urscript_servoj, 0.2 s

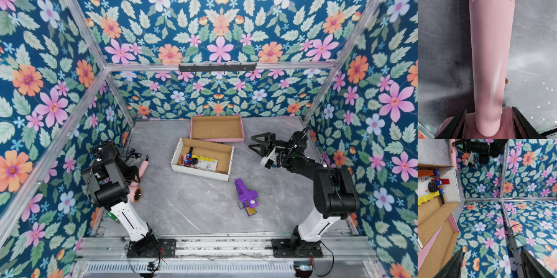R joints 0 100 52 55 -77 -85, 386 -138 237, 21 98 0, -1 0 100, 67. L joints 30 113 83 -70 9 39, 292 446 47, -10 -22 -97, -14 -96 23, 52. Camera -107 50 910, 61 1 -79, 0 -100 -2
servoj([-0.0047, 1.7367, 0.9131, 0.9580, -1.3411, -1.4751]) # right
rq_move(78) # right
servoj([0.5169, 1.9641, 1.4458, -1.2224, 0.1647, 0.6836]) # left
rq_move(118) # left

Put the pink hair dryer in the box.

rq_move(75) # right
servoj([0.5108, 1.9491, 1.3993, -1.1679, 0.1669, 0.6749]) # left
rq_move(114) # left
